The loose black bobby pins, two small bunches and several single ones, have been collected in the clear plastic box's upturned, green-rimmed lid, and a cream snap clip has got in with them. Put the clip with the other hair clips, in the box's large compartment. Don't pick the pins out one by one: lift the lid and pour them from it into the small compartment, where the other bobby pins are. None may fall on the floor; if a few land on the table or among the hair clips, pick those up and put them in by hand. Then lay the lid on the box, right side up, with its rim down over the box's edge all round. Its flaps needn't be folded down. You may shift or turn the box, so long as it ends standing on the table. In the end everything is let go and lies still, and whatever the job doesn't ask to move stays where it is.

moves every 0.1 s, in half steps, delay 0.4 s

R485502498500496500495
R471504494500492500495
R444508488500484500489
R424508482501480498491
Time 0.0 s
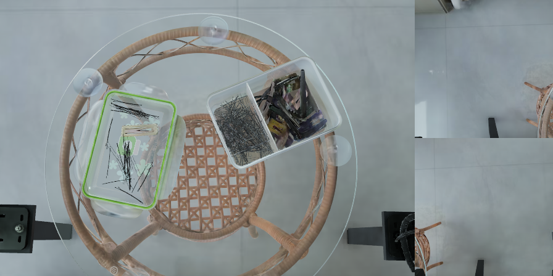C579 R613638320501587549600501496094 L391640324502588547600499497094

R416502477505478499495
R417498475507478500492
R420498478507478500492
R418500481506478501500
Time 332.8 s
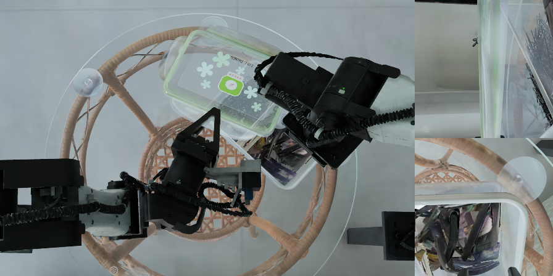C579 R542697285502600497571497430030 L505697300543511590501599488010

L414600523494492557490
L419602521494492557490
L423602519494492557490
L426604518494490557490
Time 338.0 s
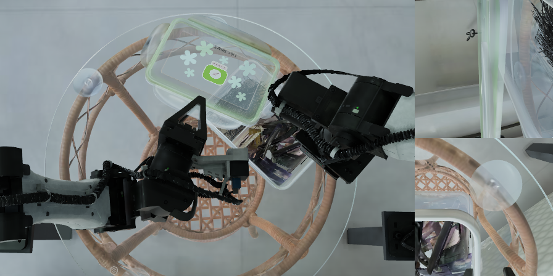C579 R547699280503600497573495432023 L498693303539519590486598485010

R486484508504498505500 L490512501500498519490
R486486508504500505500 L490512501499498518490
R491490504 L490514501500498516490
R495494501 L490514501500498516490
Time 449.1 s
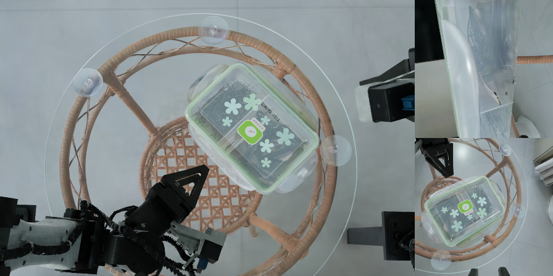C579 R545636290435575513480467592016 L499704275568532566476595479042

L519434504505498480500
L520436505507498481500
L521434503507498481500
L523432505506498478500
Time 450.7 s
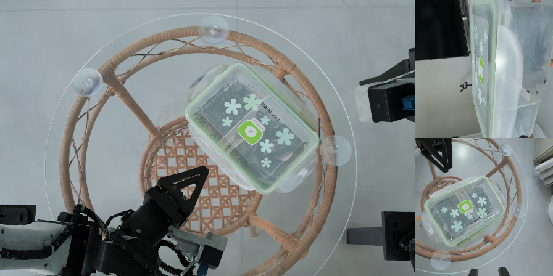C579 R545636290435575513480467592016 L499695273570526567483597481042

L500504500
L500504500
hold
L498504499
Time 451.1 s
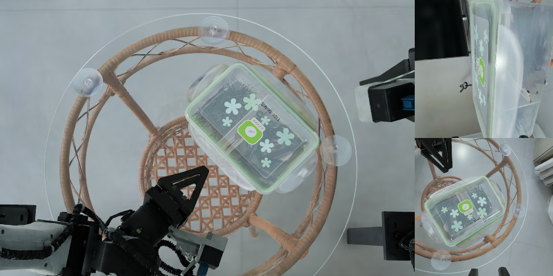C579 R545636290435575513480467592016 L499695273570526567483597481042

L498504499
hold
hold
hold
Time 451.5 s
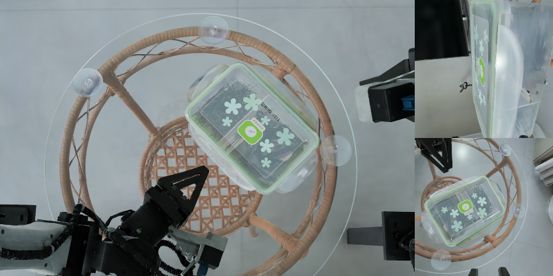C579 R545636290435575513480467592016 L499695273570526567483597481042

hold
hold
hold
hold
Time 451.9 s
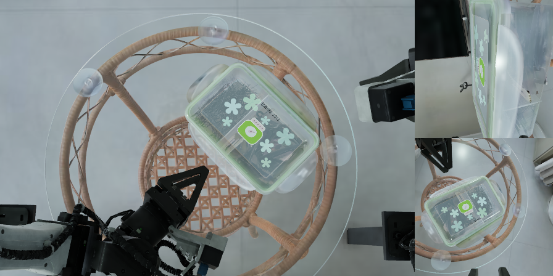C579 R545636290435575513480467592016 L499695273570526567483597481042

done
